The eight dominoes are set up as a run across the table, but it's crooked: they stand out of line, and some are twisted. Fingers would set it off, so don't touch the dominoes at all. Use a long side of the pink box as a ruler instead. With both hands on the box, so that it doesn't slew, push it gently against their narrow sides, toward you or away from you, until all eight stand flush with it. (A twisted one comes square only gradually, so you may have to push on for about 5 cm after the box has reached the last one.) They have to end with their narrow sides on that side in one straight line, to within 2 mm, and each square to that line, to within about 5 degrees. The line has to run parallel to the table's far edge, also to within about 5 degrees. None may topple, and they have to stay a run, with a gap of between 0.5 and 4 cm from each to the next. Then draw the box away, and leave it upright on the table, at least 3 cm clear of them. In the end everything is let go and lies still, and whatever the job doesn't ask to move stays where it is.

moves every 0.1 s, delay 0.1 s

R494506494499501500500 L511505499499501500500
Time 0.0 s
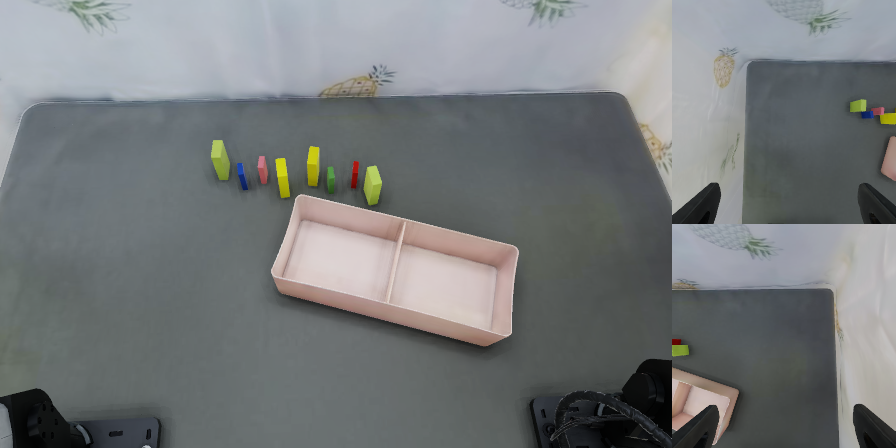C564 R590566327496587549600502505094 L415565318496587549600502505094

R488512488498502500500 L522511497498502500500
R478522477496505500492 L542521495496504500492
R471525470496507500492 L554525492496504501492
R469527466497510500490 L560527491497503501491
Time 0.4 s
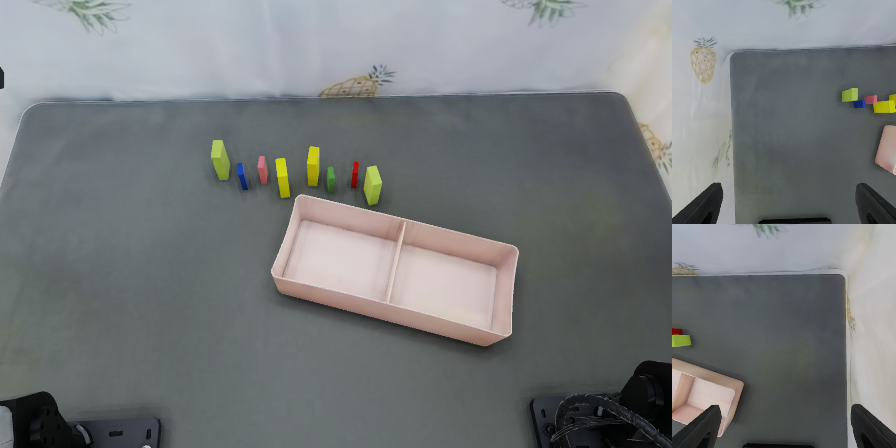C564 R585573322495590543600503505089 L425572317500590544600501498089

R471529467497513500494 L558528492497501501495
R474532469496515499491 L555530495497499501492
R476534471496516499494 L554531497498498501494
R477536472497517499492 L554535498497498501491
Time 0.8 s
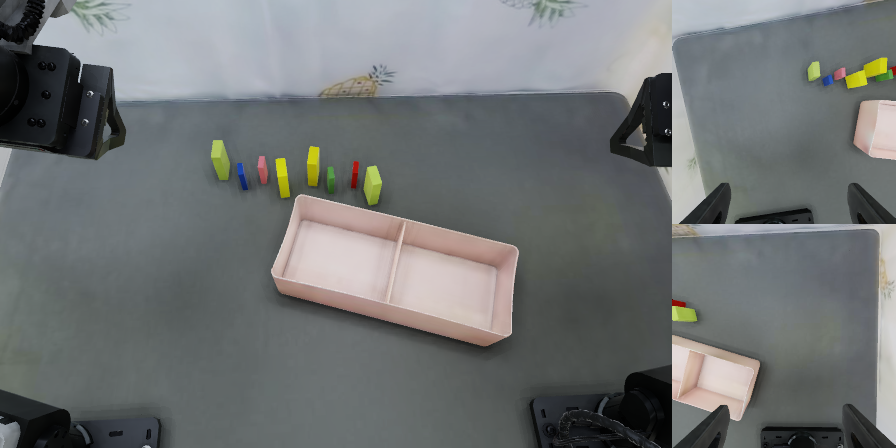C564 R572584310497593536600503502078 L447582313504593537599502486079

R478537473497518500494 L555539500496498501494
R479538474498518500491 L555543500496498501492
R480539476498519500494 L555544500496499500494
R481542478498518500492 L553547500496500500491
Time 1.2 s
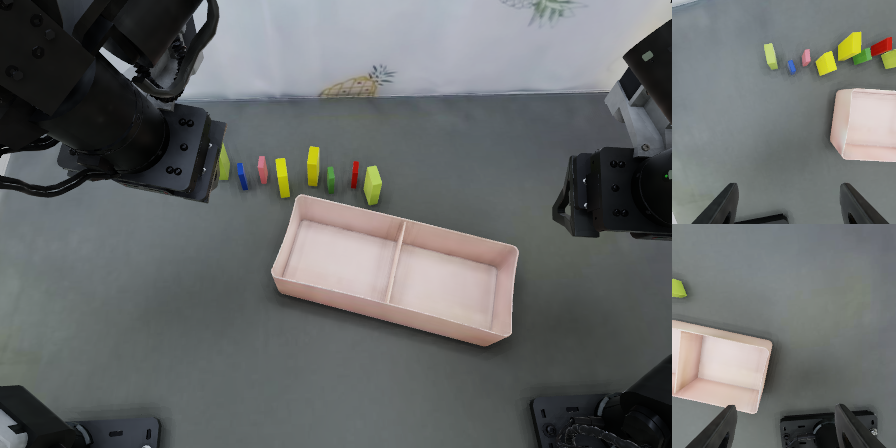C564 R562598299501596528600501494068 L466596310503596529598503480068

R482544480498518501494 L552549500496501500494
R485542485498517501493 L544548500497501500494
R487540489498515500495 L538545500497501499500
R491530495499513500500 L527535501498500498500
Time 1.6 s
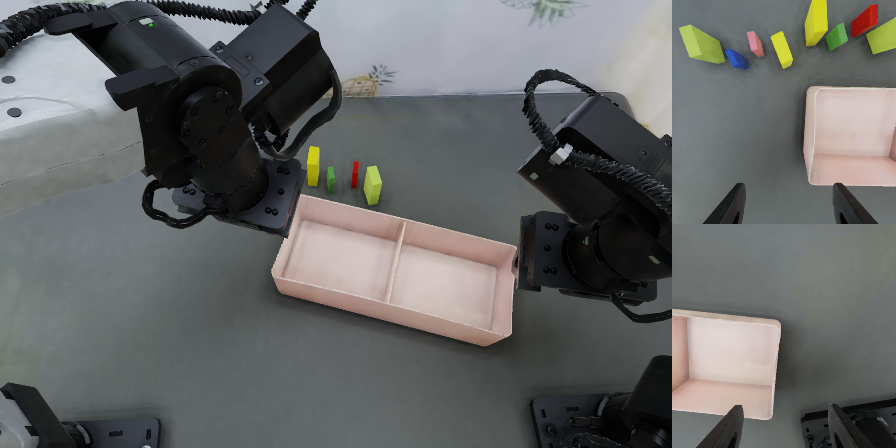C564 R556613291504598521599499484059 L482612309502597522597503475059

R494523497500510501500 L520527501499500498500
R498512500501507501500 L512516499
R500506499500504500500 L508509497
R502503498 L504505497
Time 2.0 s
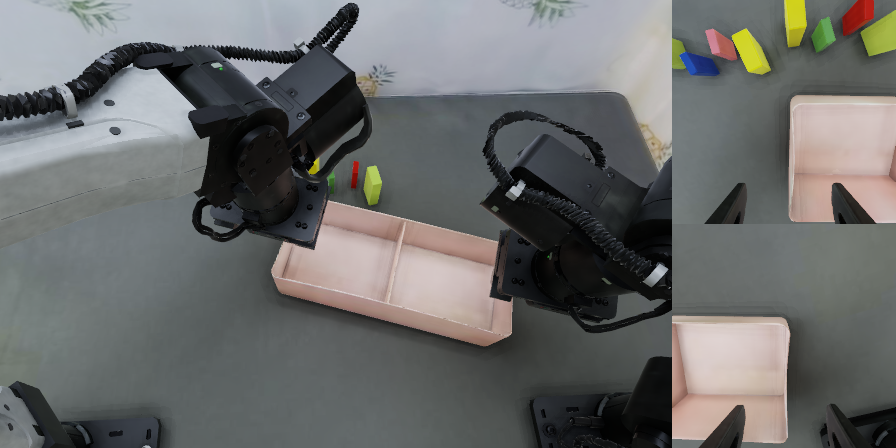C564 R553620291504598521597501475057 L487619310504597522597502475058

R503503497 L502505496
R504502497499501498500 L501505495
R505502496499501497500 L501505495
R504502496 L501505495
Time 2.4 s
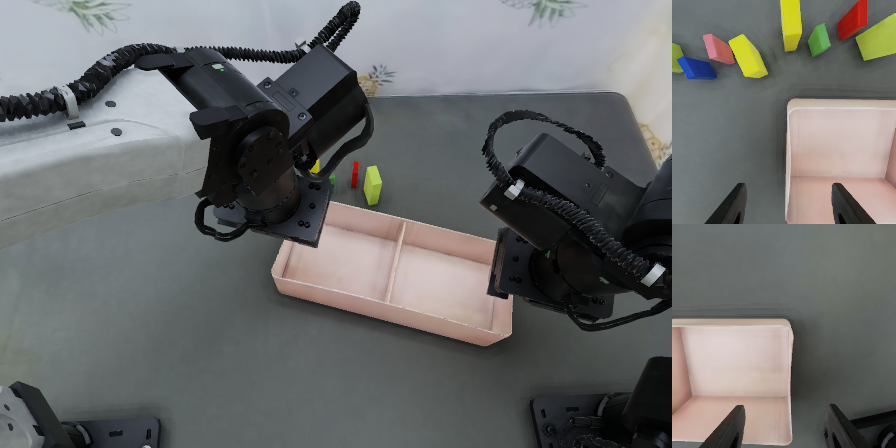C564 R552620291504598521597502474057 L488619311504597523597502475058

R504502497 L500504496
R505502498 L499503497
R505501498 L499501498
R505500498
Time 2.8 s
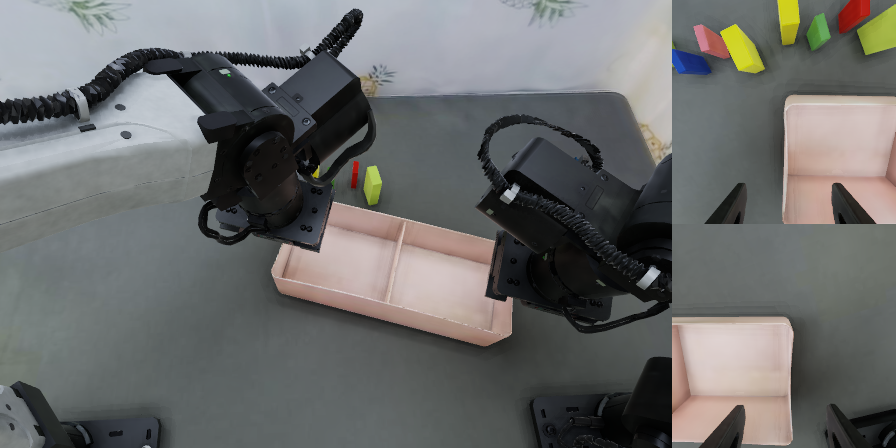C564 R552620291504598521597502474057 L488620310504598521597501475058

R504500499
R504500499
R503500499
R502500499
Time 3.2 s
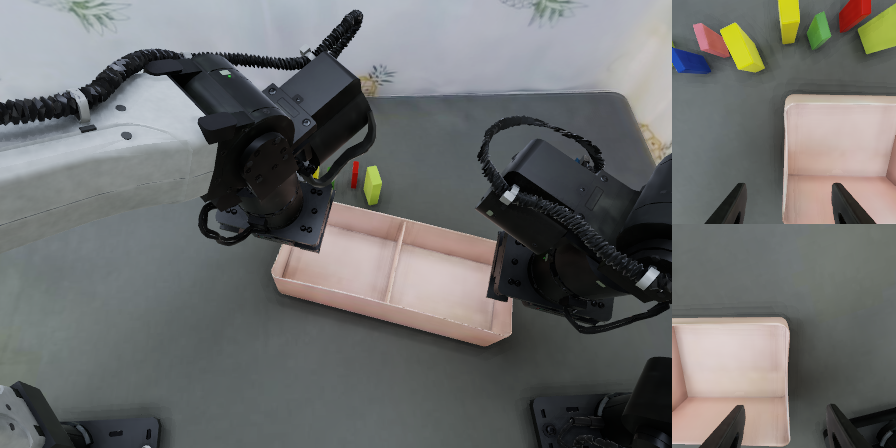C564 R553621291505598521596500474057 L488621310504598521597501475058

hold
hold
hold
hold
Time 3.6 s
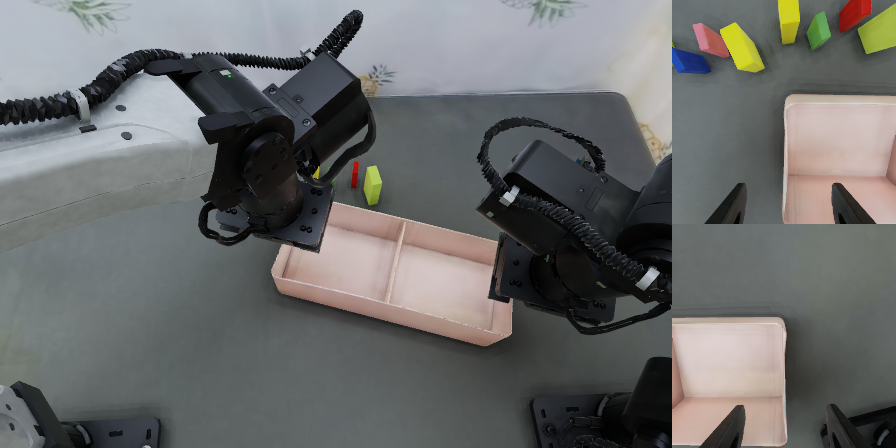C564 R553621290506598521596500474057 L488621310504598521597501475058

R500509500500500500495 L500509500499501500494
R501517500500500500495 L500517500500501500494
R499517502 L500518501
R493514506502500504489 L502517504501501499490
R489512509503500505489 L506513506502501498490
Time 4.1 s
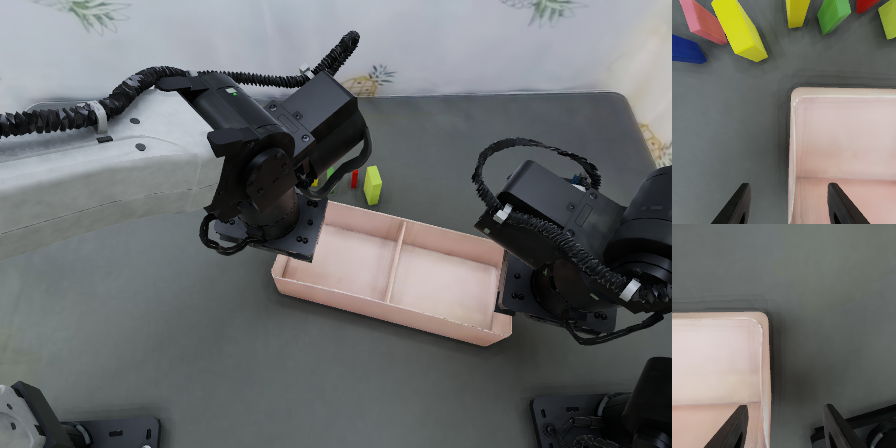C564 R556625288510598517596495474051 L487625308502598519597503475051

R489512509503500505494 L506512506502501497494
R489510509503500505500 L505511506502500498500
R489508509503500505500 L505509505502500498500
R490508509503500505492 L505508506502501498493
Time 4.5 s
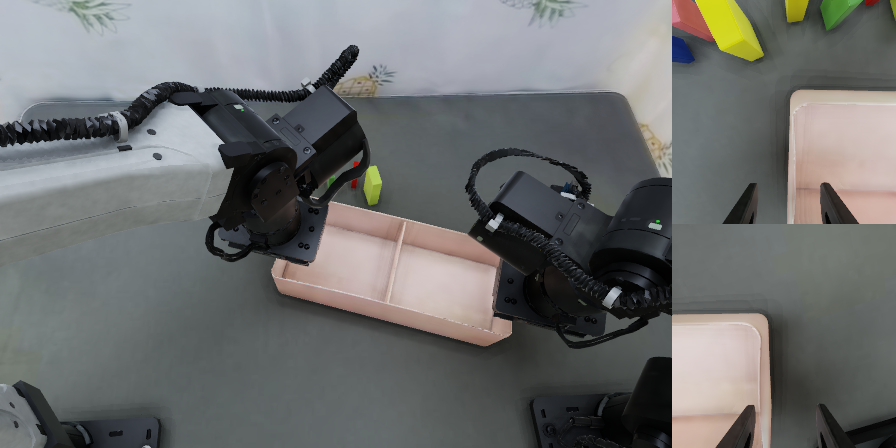C564 R556629288510598518596495474043 L487629308502598519597503475043

R490508508503500505493 L504508505502501498493
R491508508503500505500 L503509505
R490505508503500505500 L503506505
R490502508503500504500 L504503505
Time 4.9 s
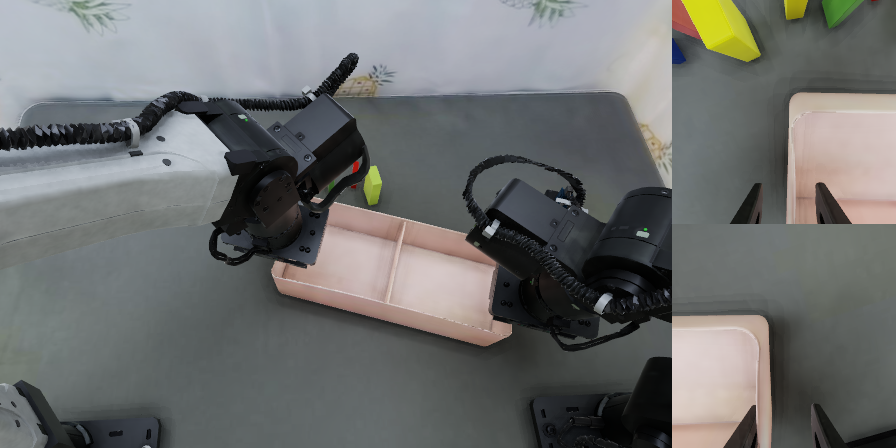C564 R556632288510598518596495474036 L487632308502598519597503475036

R490501508503500504500 L504501505
R491500507502500504500 L503501504
R492500507503500504500 L503501504
R492499507502500504500 L502501504
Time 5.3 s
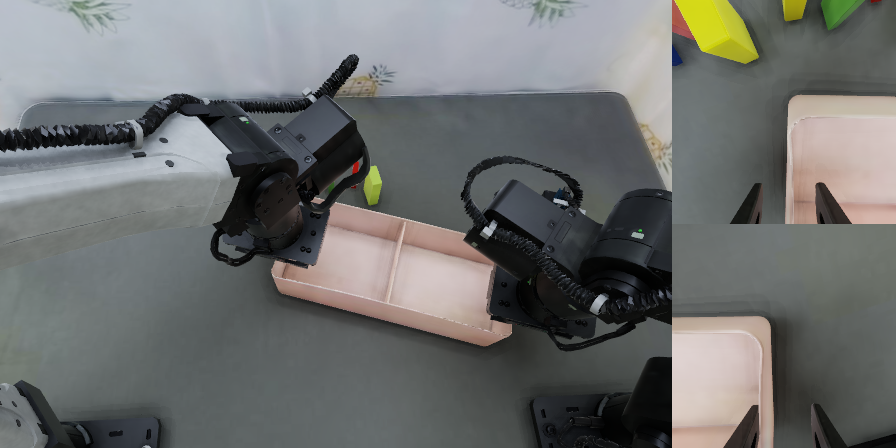C564 R555632289509598518596496474036 L488632309503598520597502475036

R493499506502500503500 L502501503
R495500504 L501500502
R497500503
R498499501
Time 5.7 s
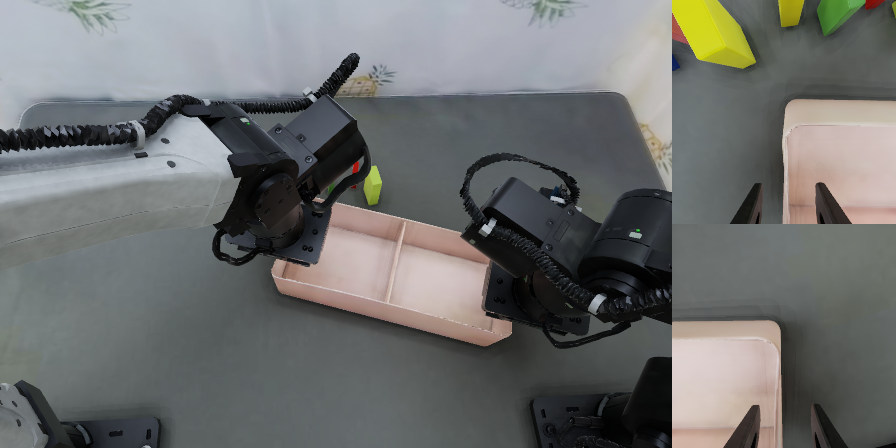C564 R554633290507598520596499474036 L488632309504598521597501475036

hold
hold
hold
R500499500500500501464 L499500500500500500464
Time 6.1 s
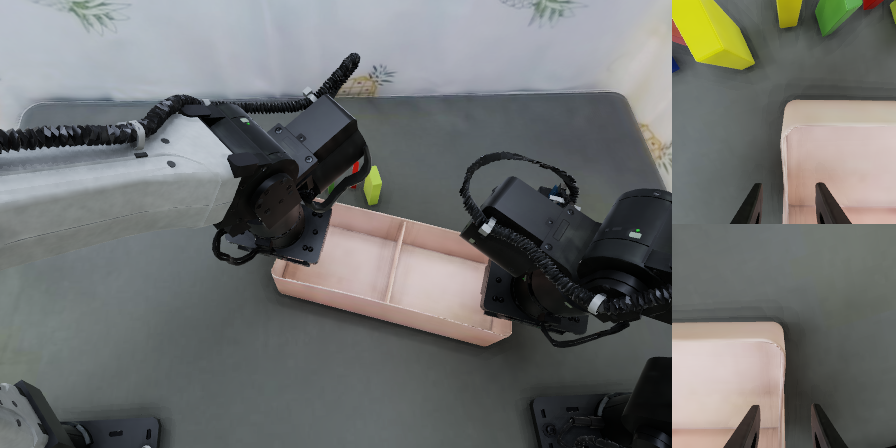C564 R554633290506598521596499474036 L489632309504598521597502474036

R500499500500500501464 L499500500500499500464
R500499500500500501486 L500500500500500500486
hold
hold
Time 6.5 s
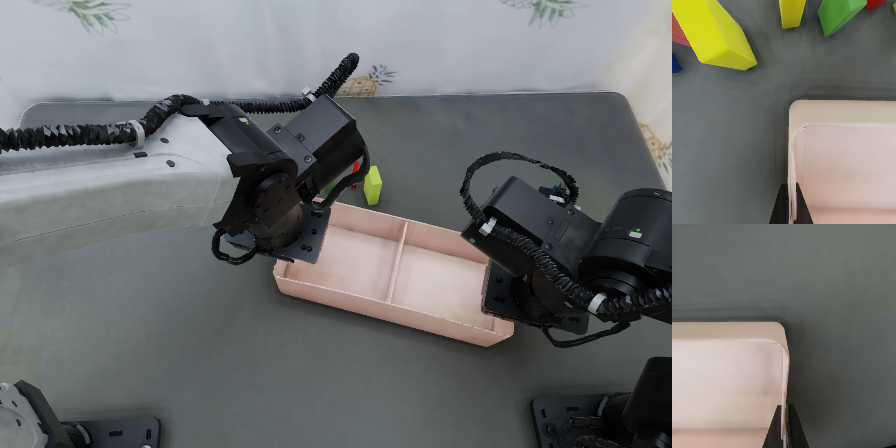C564 R554632290506598520597499474002 L488632310504598521597502474003

hold
R496497502500499501499 L496497500500498500499
R492494504 L492495499
R486495508500496501499 L485495499500495500499
R479495512500494501499 L478495497500494500499
R470495517500492501499 L469495496500491500499
R465496519500490501499 L464495495500490500499
R462497521500489501498 L461495494500489501499
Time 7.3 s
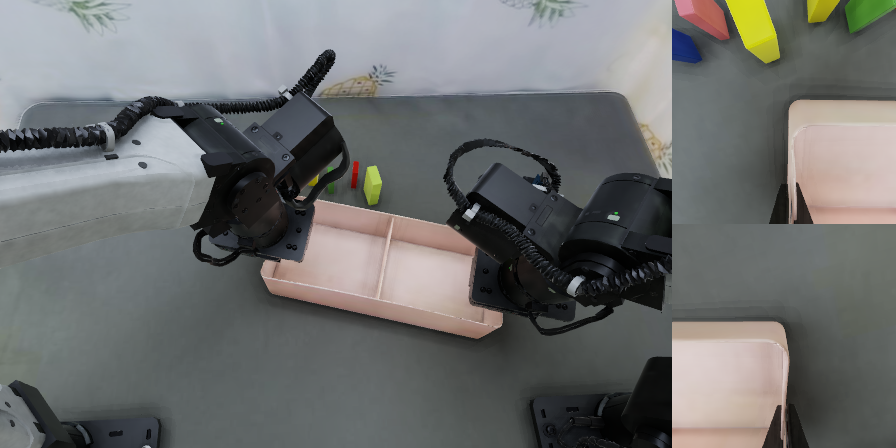C564 R549632293506598520598498479002 L483632309504598521598500479003

R461498521501489502499 L461495493501489501499
R463498520501490502498 L463495493501489501499
R464498518501490502498 L465495493501490501499
R467498517501491501499 L469495495501491501499
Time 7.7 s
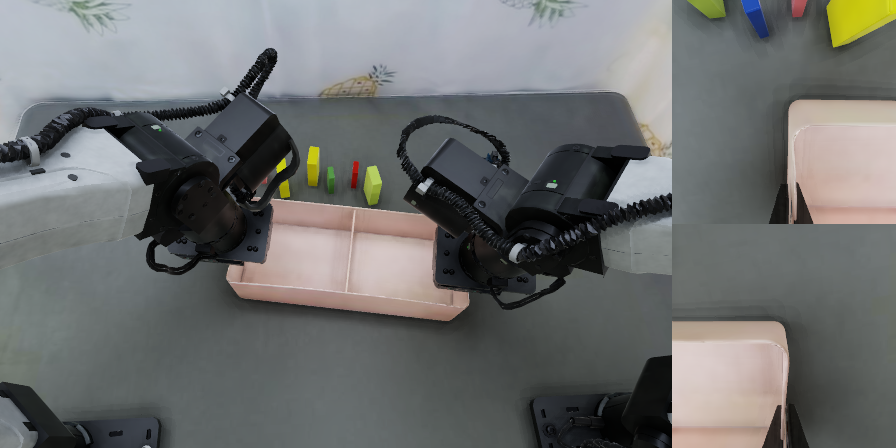C564 R540632299503598520599499490002 L472632308502598521599500490003

R468498516501492501499 L471495495501492501499
R472498514501493501499 L474495496500492501499
R474499513500494501499 L476495497500493501499
R476499512500494501499 L479494498500494501499
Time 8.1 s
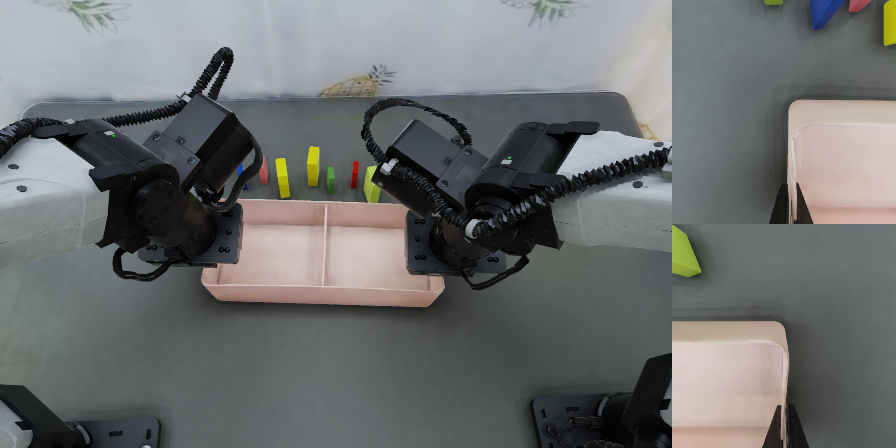C564 R532632304502598520600498497002 L464632307501598521600500497003

R478499511500494501499 L480495497500494501499
R481499511500495501499 L484495499500495501499
R483499512500496501499 L486495501500495502499
R485499514500497501499 L489494505500496502499
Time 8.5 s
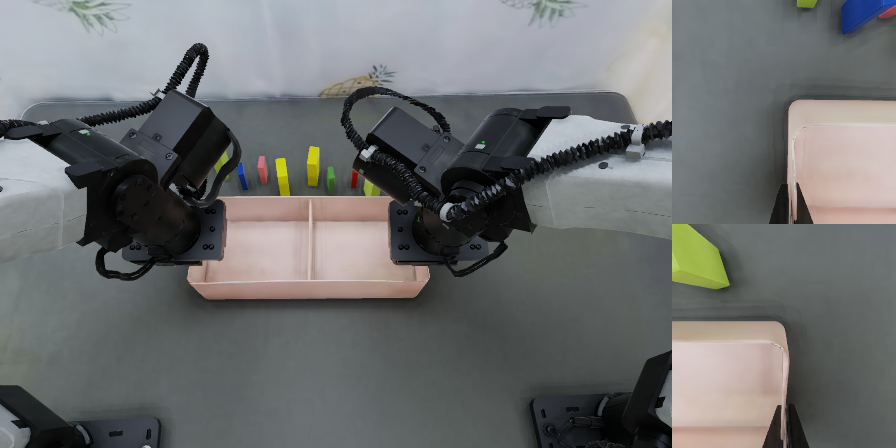C564 R528632307502598520600498501002 L460632308500598521600500501003

R487499515501497501499 L491494509500497501499
R490499515 L494494512
R492500516 L496494515
R493499518 L497494517
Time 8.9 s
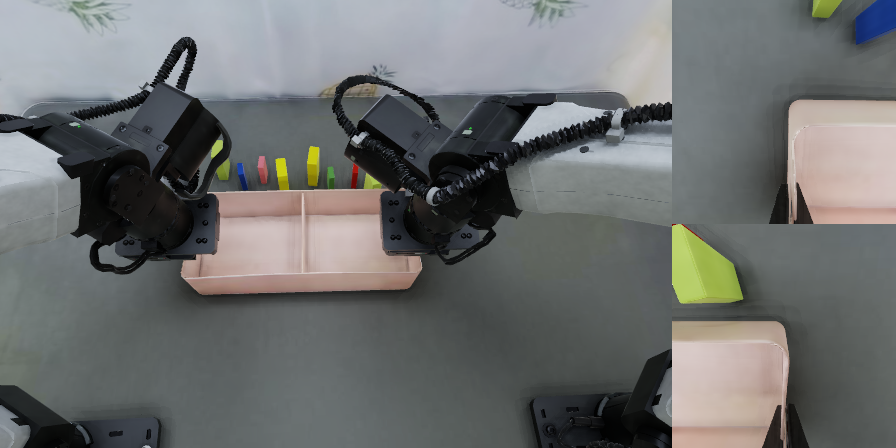C564 R526632310501598520600498503002 L458632309499598521600500503003

R492499519 L497495517
R492499519 L497495517
R493499519 L497495517
R493499519 L497495518
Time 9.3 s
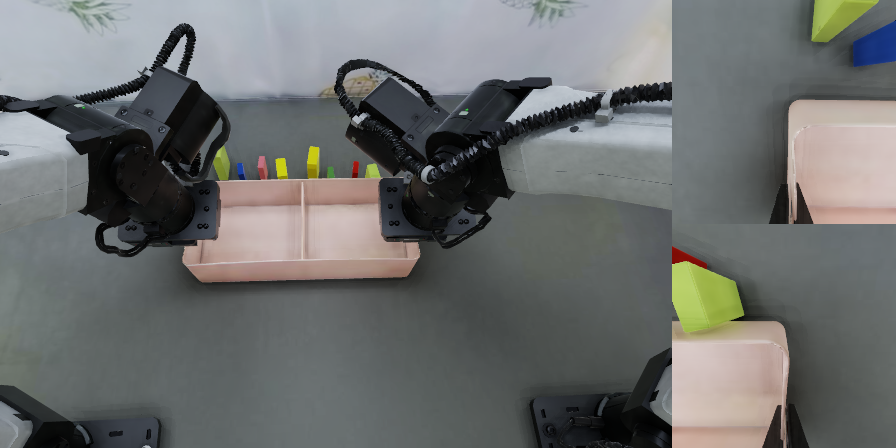C564 R526632314501598520600499503002 L458632314499598521600500503003

R493499519 L497495518
R493499519 L497495518
R493499519 L497495517
R493499519 L497495517
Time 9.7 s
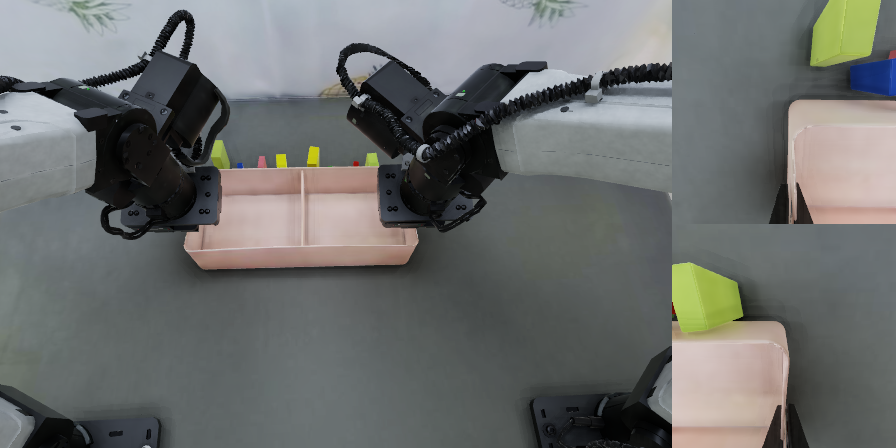C564 R526632318501598520600499503002 L457632318499598521600500503003

R492499519 L497495517
R493499518 L497495518
R493499518 L497495518
R493499518 L498495517
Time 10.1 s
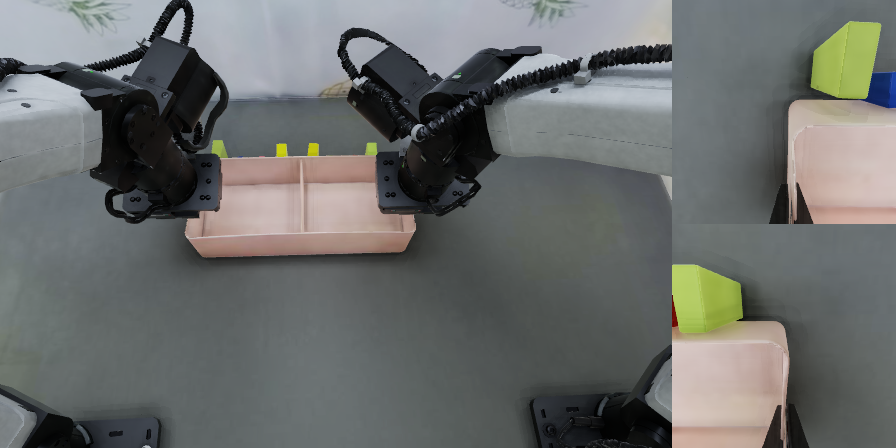C564 R526632323500598520600499503002 L457632322499598521600500503003

R493498518 L497495517
R493498518 L497495517
R494498518 L498495517
R494499518 L498495516
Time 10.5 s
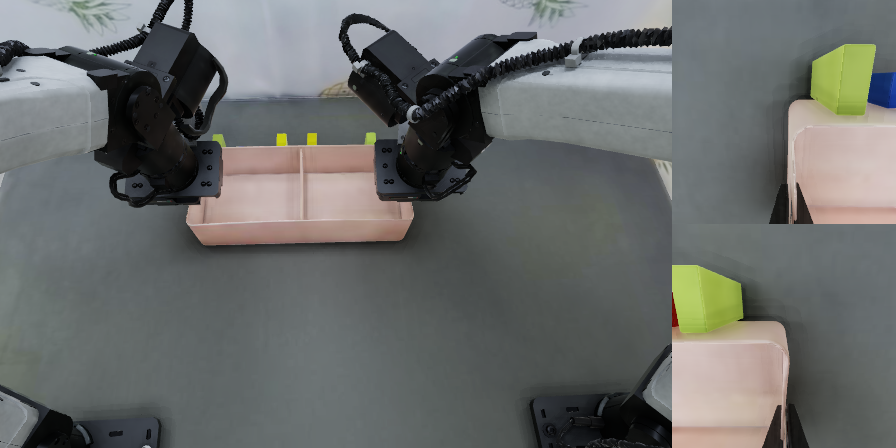C564 R525632327500598520600499503002 L457632327499598521600500503003

R494499516 L498495515
R493499514 L497495513
R493499513 L497495513
R493499514 L497495513
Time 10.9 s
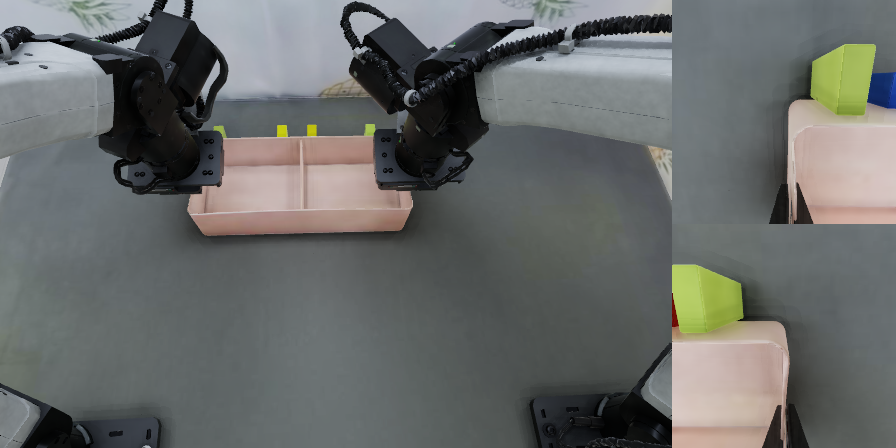C564 R525632330500598520600499503002 L457632330499598521600500503003

R494499514 L498495514
R494499511 L498496511
R494499508 L498496508
R494499506 L498496505
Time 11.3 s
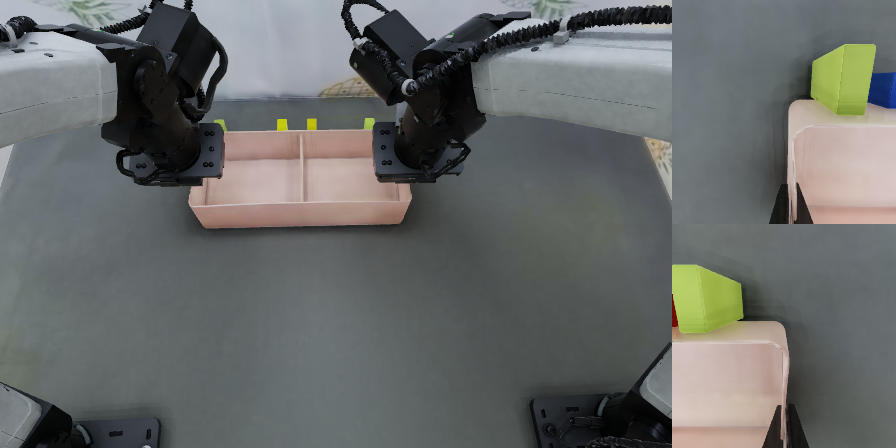C564 R525632333500598520600499503002 L457632332499598521600500503003

R494499506 L497496505
R494499505 L498496504
R495499503 L500495504
R496499501 L500496502
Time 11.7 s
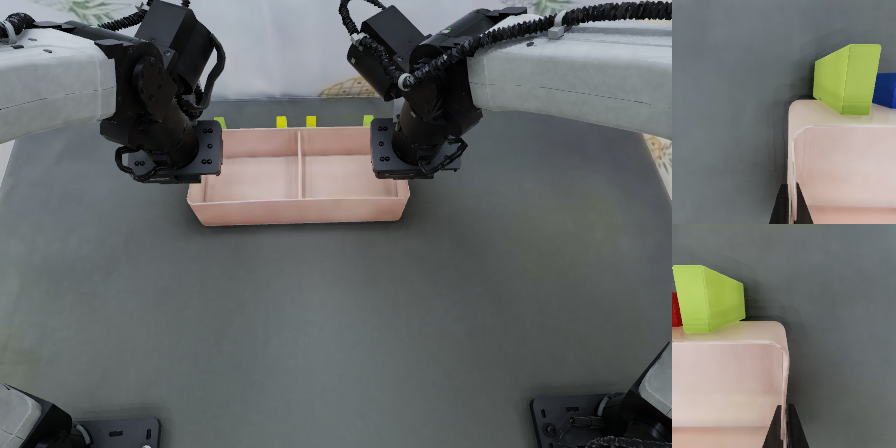C564 R525632334500598520600499504002 L456632334499598521600500503003

R498500501 L500496501
L500497500
L500498500
hold
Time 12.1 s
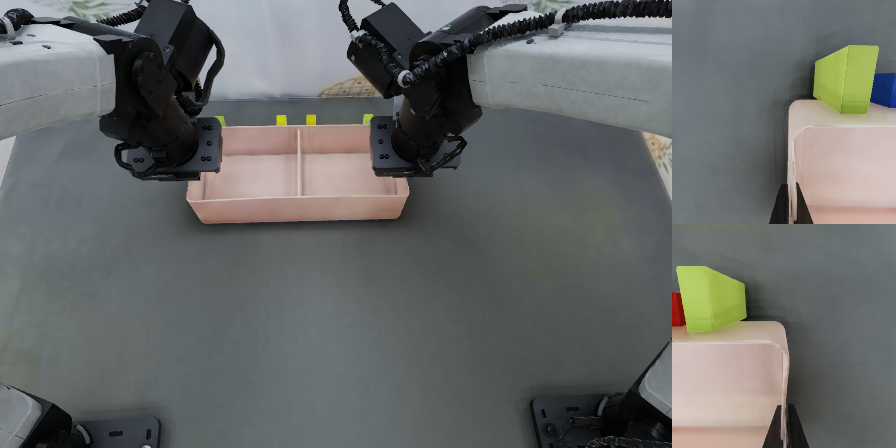C564 R524632335500598520600499504002 L456632334499598521600501503003

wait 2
R499501497 L500499497
R499500494 L500499494
R500501486 L501499486
R500501478 L501499477
R501501470 L501499469
R503498466 L503497466
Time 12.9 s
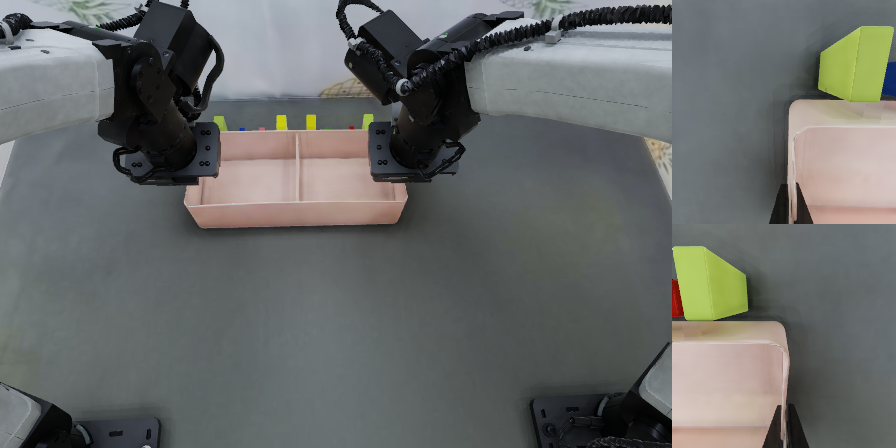C564 R524632332500598520600500504002 L455632331498598520600502504003

R504499470 L504499470
R504500476 L505500476
R504501483 L505502484
R504502487 L504503488
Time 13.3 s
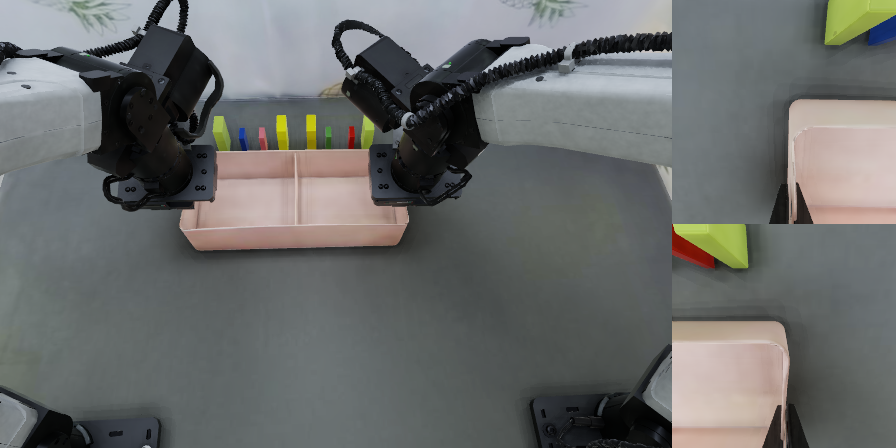C564 R524632325499598519600500504002 L455632324497598519600502504003

R504502490 L504503491
R504502492 L504503492
R504502492 L504502492
R504501492 L504502492
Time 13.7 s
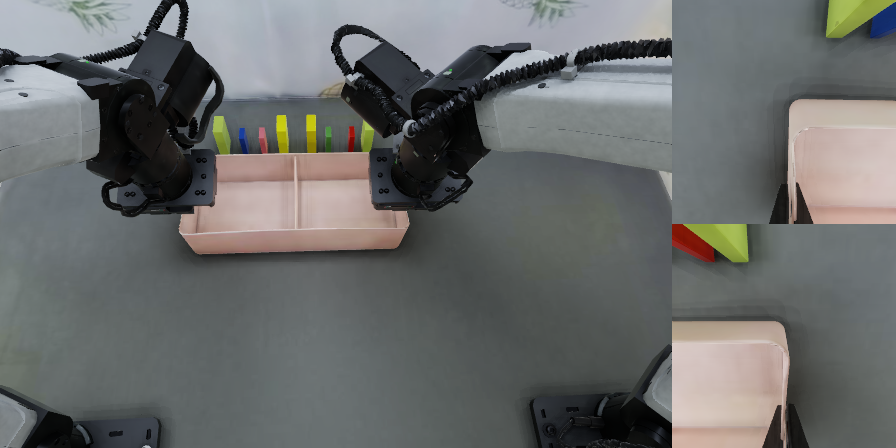C564 R524633324499598520600500504002 L455632323497598520600502504003

R504501493 L503502492
R503501494 L503502493
R503501495 L503502494
R503501498 L502501498
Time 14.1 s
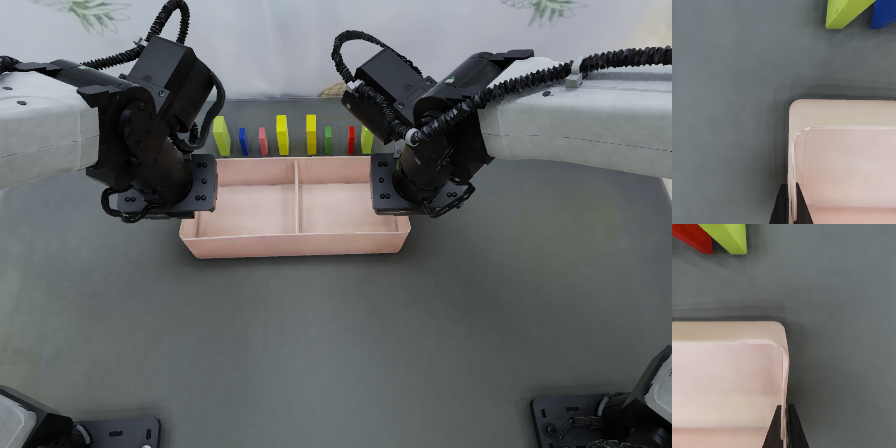C564 R524633322499598521600500504002 L455632321497598520600502504003

R502501500 L502501500
R502501500
R502501500 L501500501
R502501500 L501500501
R502501500 L501501501
R502501500 L501500501
R502501500 L501501501
R502501500
R502501500 L501500501
R502501500 L501500501
R502501500499501500519 L501501501501500500519
R502501500499501500519 L501501501501500500519
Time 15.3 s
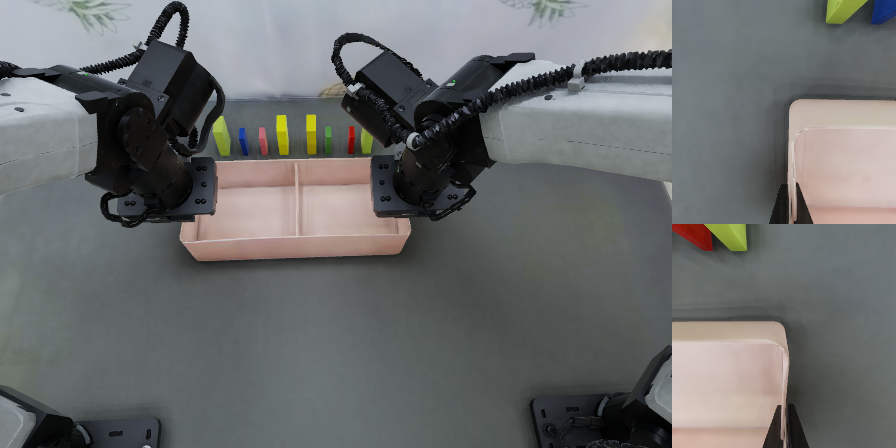C564 R524633322500598521600500504004 L456632320497598521600502505004

R501501500499500500514 L500500501500500500514
L497498501
L496499500
L496499500
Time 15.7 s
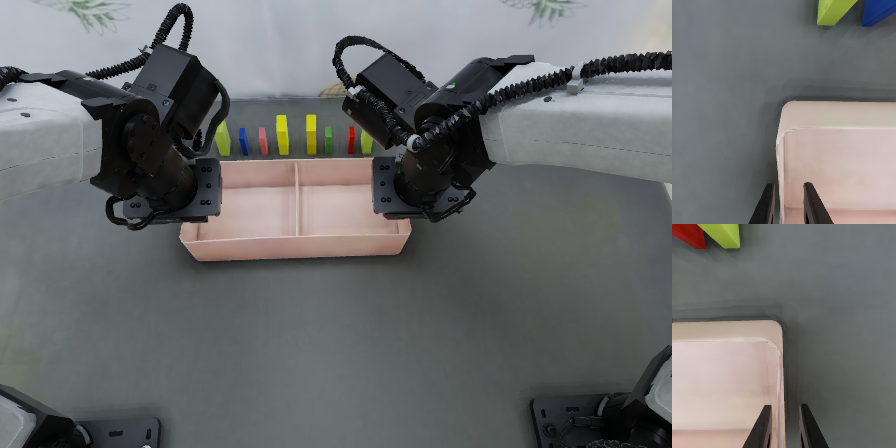C564 R525633321500598521600500502020 L457633321498598522600501505020

R499487501500498500520 L497486500499501501520
R499474501500498500520 L497473500499501501520
R499453501500498500531 L496452501500501501531
R502435500500498500521 L495437499500501501521
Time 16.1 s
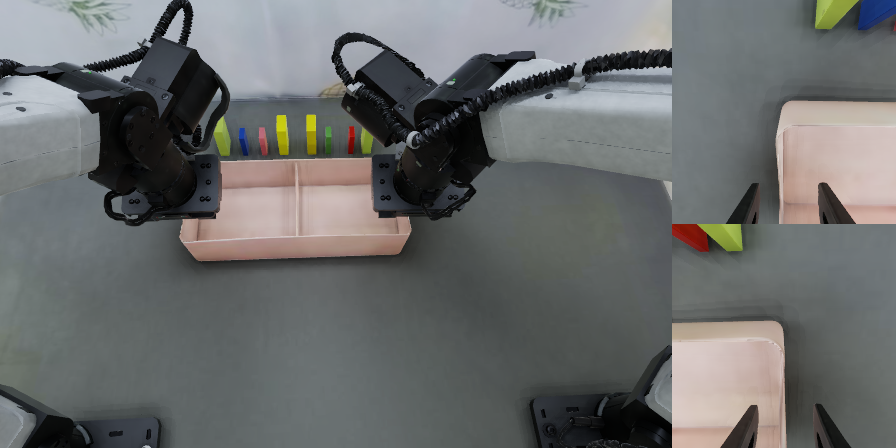C564 R524631322500598521600500502044 L457629321498598522600500505045

R510429495500498500531 L488435492499501501531
R520432489499498499521 L481442485496501502520
R526449485497498497525 L477460480494501504525
R526463484496498497515 L479472479493502504515
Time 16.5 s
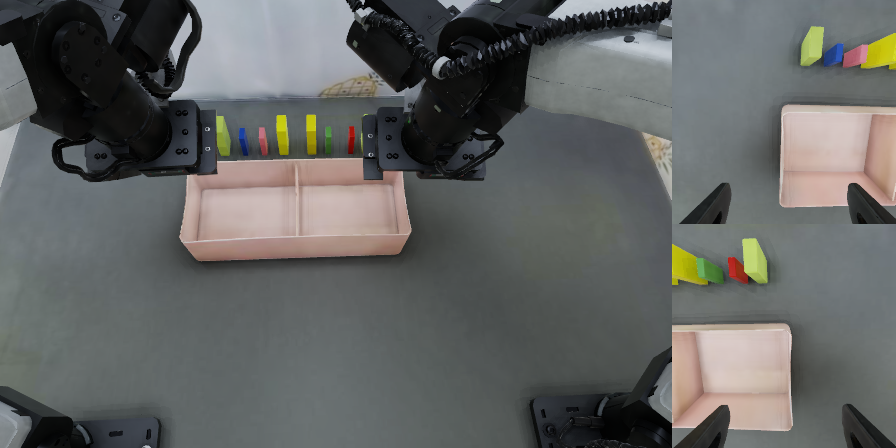C564 R524612324497597524600503503082 L456610324500596527600498506083

R519478486496498497508 L486485482494503503508
R512485489497498498500 L491491487496503502500
R506487493 L495493492498503501500
R503486495 L496493495499502501500
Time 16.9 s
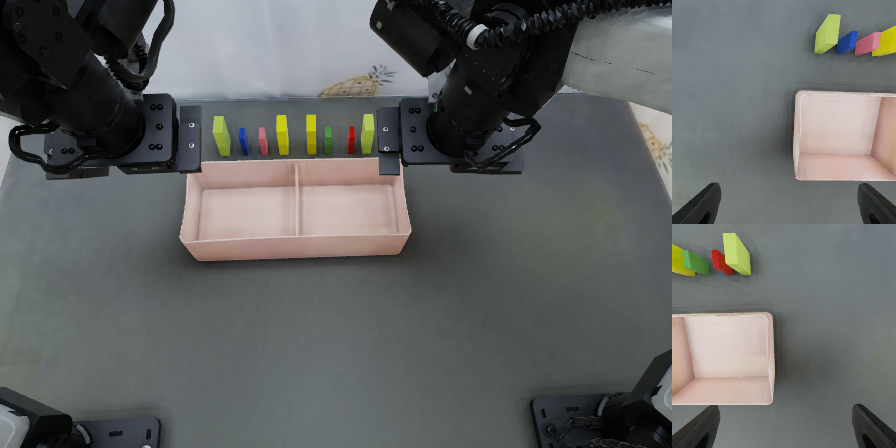C564 R529608321500598521600499502093 L452606320498597523600501506094

R502486496 L497493496
R502486497 L497494497
R501488497 L498494498
R501492497 L498495499
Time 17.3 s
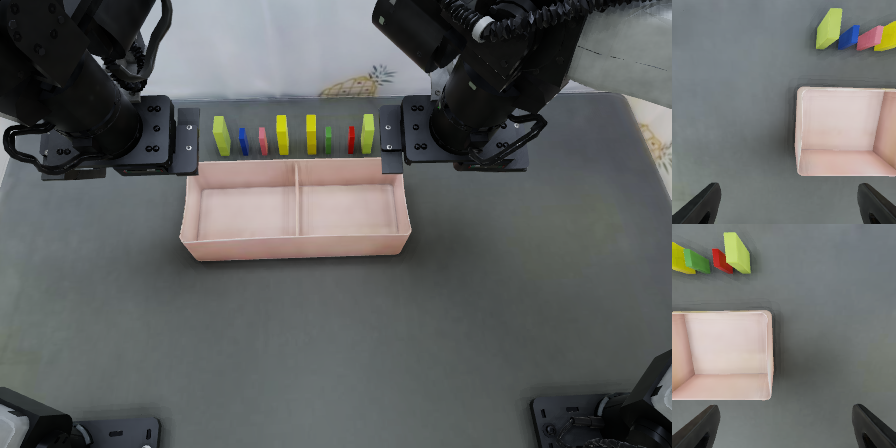C564 R529606321500598521600499503093 L451605319498598522600501505094

R501497498 L499497500
hold
hold
hold
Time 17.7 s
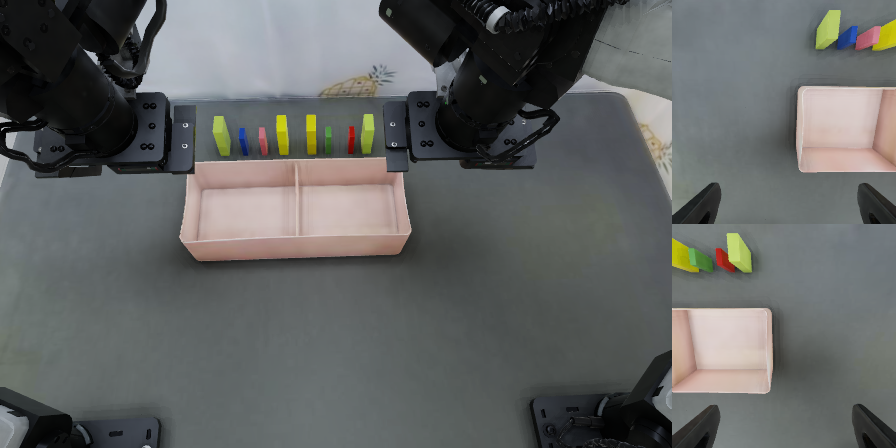C564 R530605320500598521600500504093 L451604319498598522600501505094

hold
hold
hold
hold
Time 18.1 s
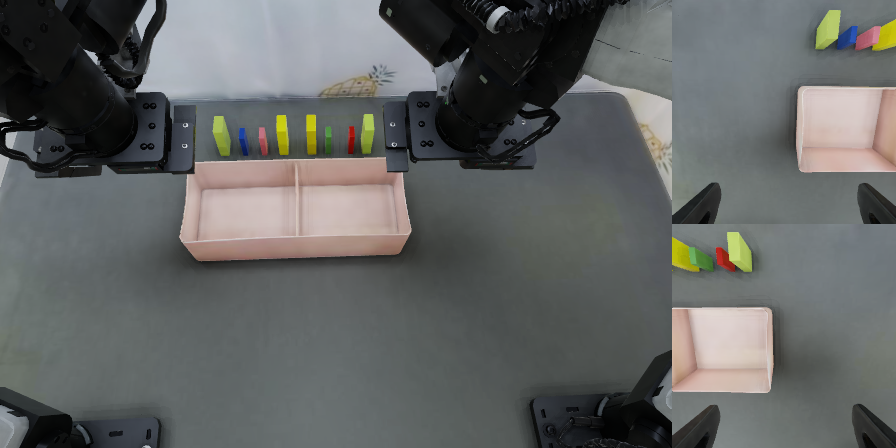C564 R529605320499598521600500504093 L451604319498598522600501504094

hold
hold
hold
hold
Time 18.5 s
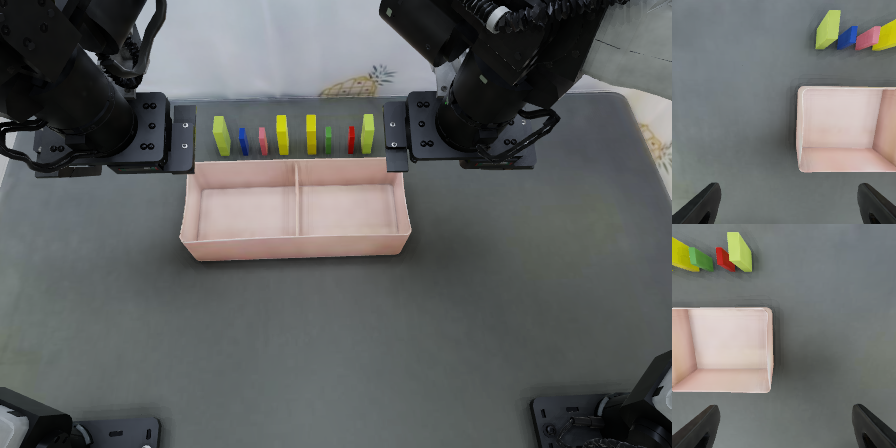C564 R529605320499598521600500504093 L451604319498598522600501504094

hold
hold
hold
hold
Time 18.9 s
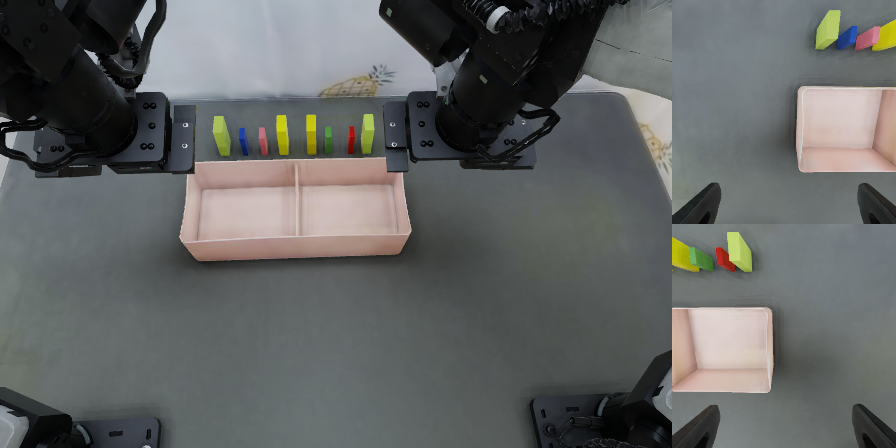C564 R529605320499598521600500504093 L451604319498598522600501504094

done
